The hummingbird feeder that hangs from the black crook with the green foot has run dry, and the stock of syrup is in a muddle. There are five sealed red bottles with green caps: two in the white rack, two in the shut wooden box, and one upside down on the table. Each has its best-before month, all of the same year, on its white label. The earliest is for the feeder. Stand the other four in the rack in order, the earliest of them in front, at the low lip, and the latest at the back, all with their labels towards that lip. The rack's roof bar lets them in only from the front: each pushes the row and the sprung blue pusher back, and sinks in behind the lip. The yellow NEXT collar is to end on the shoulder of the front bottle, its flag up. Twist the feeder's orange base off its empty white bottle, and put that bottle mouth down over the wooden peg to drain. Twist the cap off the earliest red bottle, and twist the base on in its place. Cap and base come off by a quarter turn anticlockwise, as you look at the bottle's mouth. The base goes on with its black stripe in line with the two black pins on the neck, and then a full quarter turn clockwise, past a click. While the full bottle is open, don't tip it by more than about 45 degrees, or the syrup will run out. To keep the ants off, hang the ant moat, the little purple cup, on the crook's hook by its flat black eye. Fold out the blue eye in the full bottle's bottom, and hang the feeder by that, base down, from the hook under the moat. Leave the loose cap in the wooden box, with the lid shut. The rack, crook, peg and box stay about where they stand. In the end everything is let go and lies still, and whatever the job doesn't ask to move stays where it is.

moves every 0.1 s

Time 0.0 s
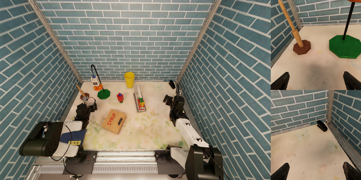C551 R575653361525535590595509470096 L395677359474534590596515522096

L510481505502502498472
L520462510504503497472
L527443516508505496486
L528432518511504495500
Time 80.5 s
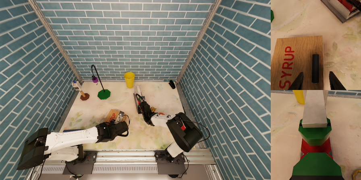C551 R513685358484556582598502517046 L469677317512573567593516466045

L499513509
L498514508
L498513508
L498513508
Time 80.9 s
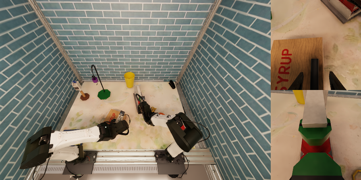C551 R513685358484556582598502517046 L470679319512573567593516466045

L497512507
L497511505
L496508503
L496507503
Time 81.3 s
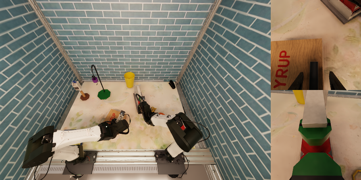C551 R513685358484556582598502517046 L470680320513573567593515466045

L495507502
L495507502
L496506501
L498503501
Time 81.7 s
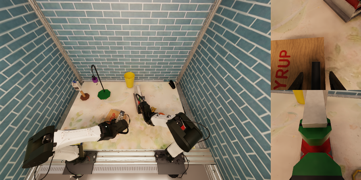C551 R513685358484556582598502517046 L469682320512573567592516465045

hold
L500500500500500500495
L500500500500499500495
L500500500500499500495
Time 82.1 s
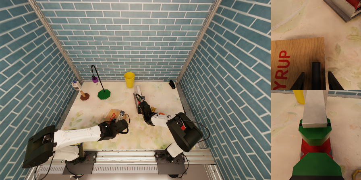C551 R513685358484556582598502517046 L469682320512573567592516465040

L500500500500499500495
L500499500500499500495
L500499500500499500495
L500499500500499500495
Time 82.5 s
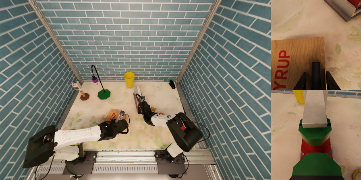C551 R513685358484556582598502517046 L469682320512574567592517465033

L500499500500499500495
L500498500500500500495
L500498500500500500495
L501498500500500499495
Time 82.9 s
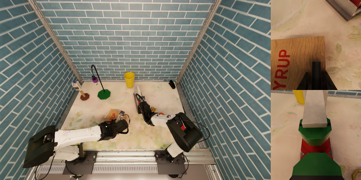C551 R513685358484556582598502517046 L468683320511574566592517466026

L501497501500500499495
L501497501500500499495
L501497501500500499495
L501498501500500499495
